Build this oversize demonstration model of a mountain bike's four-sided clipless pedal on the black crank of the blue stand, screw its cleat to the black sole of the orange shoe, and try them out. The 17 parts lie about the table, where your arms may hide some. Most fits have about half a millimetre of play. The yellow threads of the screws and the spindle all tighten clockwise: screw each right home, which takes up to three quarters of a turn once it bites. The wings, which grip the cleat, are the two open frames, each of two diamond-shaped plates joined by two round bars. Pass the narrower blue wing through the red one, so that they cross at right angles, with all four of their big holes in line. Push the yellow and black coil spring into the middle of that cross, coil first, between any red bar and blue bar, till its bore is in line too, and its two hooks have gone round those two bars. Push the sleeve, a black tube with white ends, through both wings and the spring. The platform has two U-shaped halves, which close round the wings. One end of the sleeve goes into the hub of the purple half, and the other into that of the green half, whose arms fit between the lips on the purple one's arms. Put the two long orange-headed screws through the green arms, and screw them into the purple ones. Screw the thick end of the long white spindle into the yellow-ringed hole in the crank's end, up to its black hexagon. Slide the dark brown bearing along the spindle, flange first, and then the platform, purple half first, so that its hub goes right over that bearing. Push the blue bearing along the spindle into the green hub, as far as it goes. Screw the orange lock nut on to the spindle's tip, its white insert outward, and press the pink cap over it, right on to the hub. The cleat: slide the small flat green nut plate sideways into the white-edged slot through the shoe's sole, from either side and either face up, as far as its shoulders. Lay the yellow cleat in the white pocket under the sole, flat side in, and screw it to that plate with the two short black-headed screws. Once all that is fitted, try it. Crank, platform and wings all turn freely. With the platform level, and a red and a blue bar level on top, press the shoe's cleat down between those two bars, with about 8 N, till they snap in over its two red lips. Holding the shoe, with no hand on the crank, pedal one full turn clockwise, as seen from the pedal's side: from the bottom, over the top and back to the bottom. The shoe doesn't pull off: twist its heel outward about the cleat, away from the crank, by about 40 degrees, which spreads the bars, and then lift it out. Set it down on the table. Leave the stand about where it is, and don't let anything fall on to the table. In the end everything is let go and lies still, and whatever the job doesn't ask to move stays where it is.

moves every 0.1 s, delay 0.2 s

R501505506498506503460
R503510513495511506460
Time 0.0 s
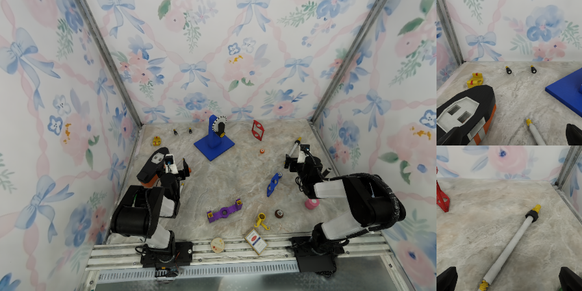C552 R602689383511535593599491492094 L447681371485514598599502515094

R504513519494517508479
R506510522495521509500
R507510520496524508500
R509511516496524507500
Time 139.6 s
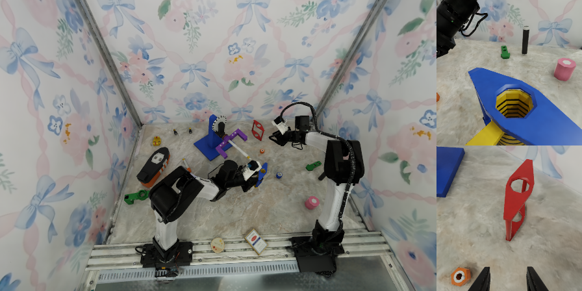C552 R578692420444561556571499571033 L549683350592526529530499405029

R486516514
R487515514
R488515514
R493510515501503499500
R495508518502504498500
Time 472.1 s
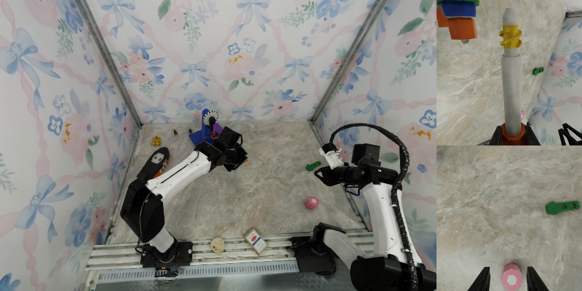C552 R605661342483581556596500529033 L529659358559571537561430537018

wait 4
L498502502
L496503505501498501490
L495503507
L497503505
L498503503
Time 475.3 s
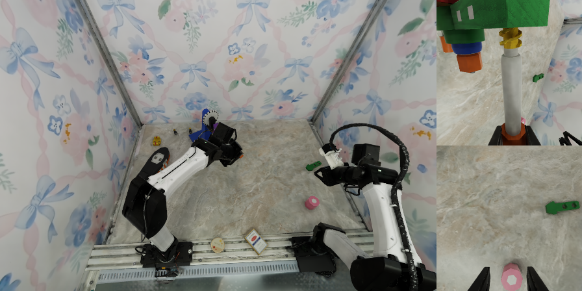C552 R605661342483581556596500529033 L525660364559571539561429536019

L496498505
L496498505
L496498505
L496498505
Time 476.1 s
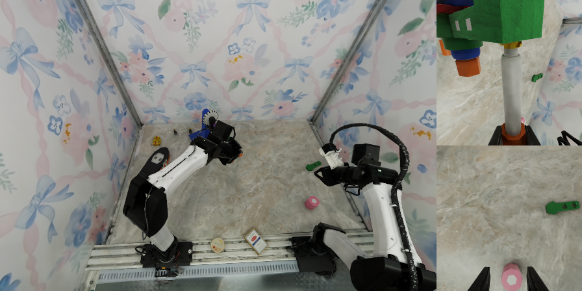C552 R605661342483581556596500529033 L524659366559571539561429536019

L503499497
L503499497
L503499497
L503499497
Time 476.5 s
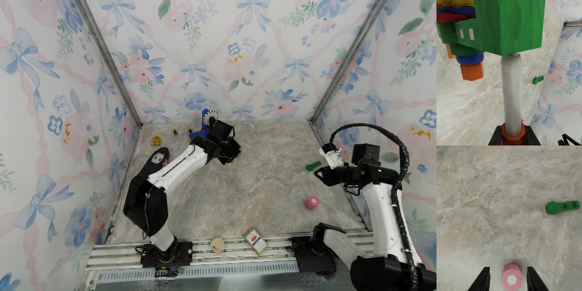C552 R605661342483581556596500529033 L524660366558571539561430537019

L502499498
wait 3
L498499504
L495499509
L493500514
L491500517
L490500517
L490501516
L490501514500503500500
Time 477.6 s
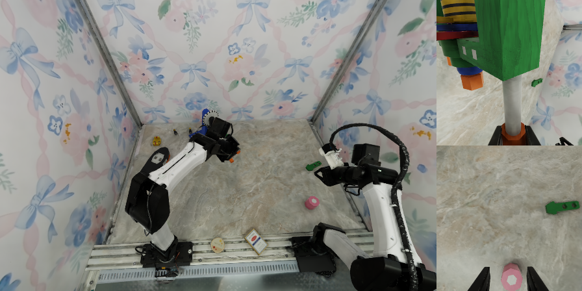C552 R605661342483581556596500529033 L522659370558571539560430538019

L491501513
L492501512
L495501507
L495501507
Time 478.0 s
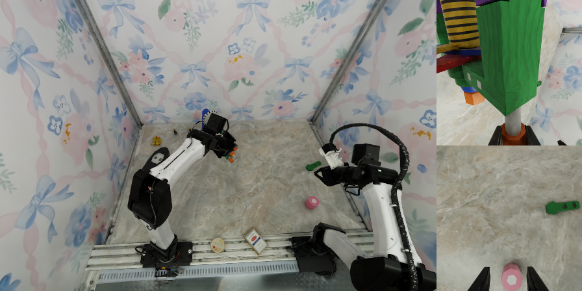C552 R605661342483581556596500529033 L519659374559571538560430538019

L494501507
L493501509
L493501509
L495501507
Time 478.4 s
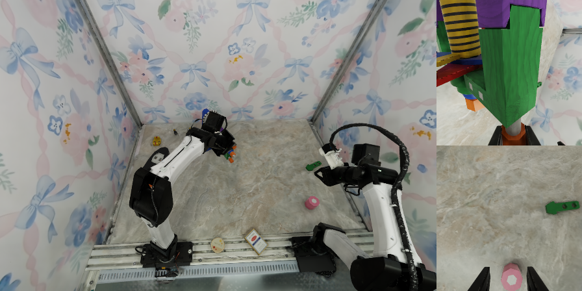C552 R605661342483581556596500529033 L518659376559571538560430538019

L496501504
L497501503
L498501502
L498501502
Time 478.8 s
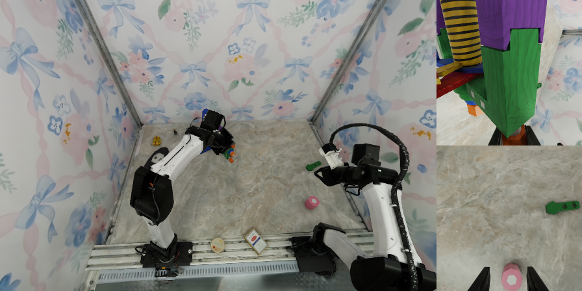C552 R605661342483581556596500529033 L517659378559571538560430538019

L498501502
L498501502
L499501502
L499501502
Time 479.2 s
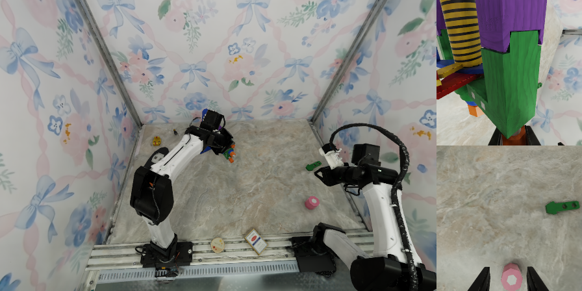C552 R605661342483581556596500529033 L517659378559571538561430537019

hold
hold
hold
hold
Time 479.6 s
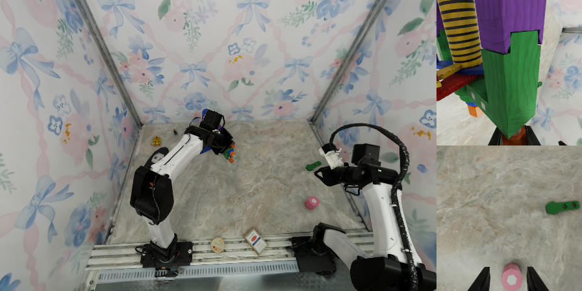C552 R605661342483581556596500529033 L517659378560571537561429536019

hold
L494501498501500499500
L489502495502500497500
L485504493503500496500
L481506490503499496500
L480508490502499496500
L482509491503499496500
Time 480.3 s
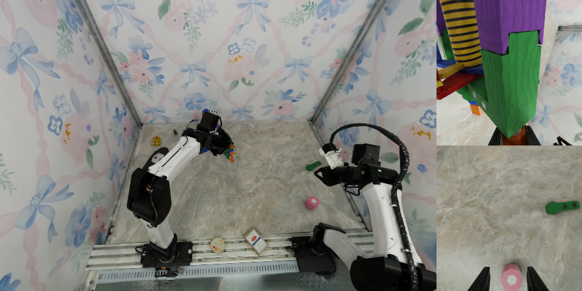C552 R605661342483581556596500529033 L515659377563568538559426534019

L483511492503499495500
L485511493503499495500
L488509493504499494500
L492504492506501493500
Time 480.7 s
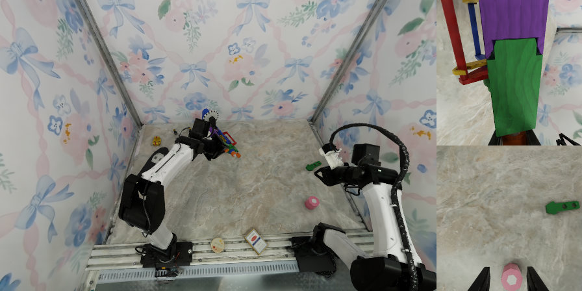C552 R605661342483581556596500529033 L509664374565565539556424534019

L493502493507501493500
L494501493507501492500
L496500494507501492500
L497499495507501493500
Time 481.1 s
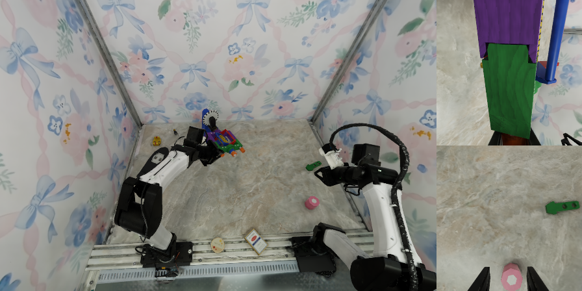C552 R605661342483581556596500529033 L505670372567562541552422534019

L498498496507501494500
L500494496506501495500
L500493496506500495500
L500493496505500495500
